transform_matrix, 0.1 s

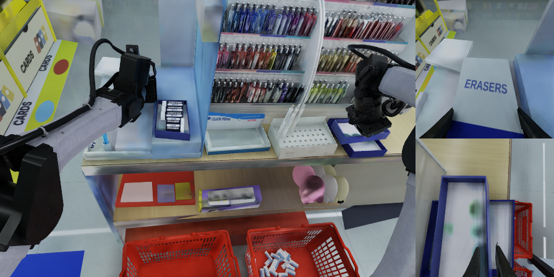R 421 -609 69, 1 -58 -82, -100 -1 0, 16. L 667 31 74, 89 -4 -45, -5 -100 -1, 67. Camera 53 -5 553, 62 -21 -76, -20 -97 11
right matrix: 0.010 -1.000 0.010 0.421 -0.816 -0.014 -0.577 -0.609 0.577 -0.002 -0.816 0.069; gripper: 0.016
left matrix: 0.453 -0.045 0.891 0.667 -0.027 -0.999 -0.037 0.031 0.891 -0.007 -0.453 0.074; gripper: 0.067

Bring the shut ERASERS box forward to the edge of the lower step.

right matrix: 0.000 -1.000 0.015 0.392 -0.816 -0.008 -0.578 -0.607 0.579 -0.012 -0.816 0.119; gripper: 0.026
left matrix: 0.443 -0.050 0.895 0.666 -0.026 -0.999 -0.043 0.030 0.896 -0.004 -0.444 0.086; gripper: 0.054
